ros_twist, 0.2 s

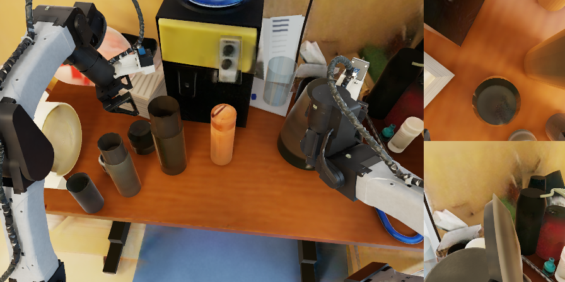R 360 -289 281, 84 -54 -10, -54 -84 0, 0. L 431 189 188, 12 -42 -90, -95 -30 1, 93. Camera -93 -2 715, 60 -1 -80, -1 -100 1

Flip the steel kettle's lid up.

right_twist: {linear: {x: 0.000, y: 0.000, z: 0.000}, angular: {x: 0.00, y: 0.00, z: 0.00}}
right_gripper: {position: 0.000}
left_twist: {linear: {x: 0.000, y: 0.000, z: 0.000}, angular: {x: 0.00, y: 0.00, z: 0.00}}
left_gripper: {position: 0.093}
